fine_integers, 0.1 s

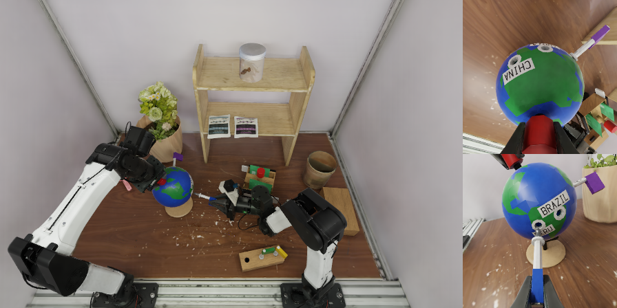R 286 27 113, 22 97 -13, 96 -24 -17, 9. L 301 198 234, 33 -18 -93, 68 -64 37, 29. Camera -125 -42 883, 64 0 -77, 0 -100 0
28619,2664,11332,-15430,-10323,-11825,907,30055,19763,23393,25720,11390,3338,2937

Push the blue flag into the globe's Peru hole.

28698,2753,11528,-15423,-10303,-11807,0,30063,19760,23398,25706,11374,3357,1352
